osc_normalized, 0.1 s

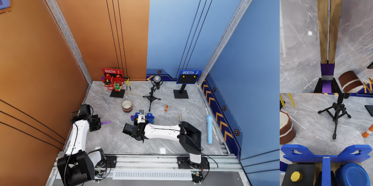R 252 24 115, 81 -15 -56, -11 -99 11, 10. L 224 340 103, 33 -11 -94, 92 25 29, 14. Camera -122 41 892, 63 1 -78, 1 -100 -1

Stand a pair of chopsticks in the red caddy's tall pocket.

[0.028, -0.074, 0.016, -0.006, 0.002, 0.005, 1.00, 0.030, 0.001, 0.038, 0.028, -0.039, -0.049, 0.86]
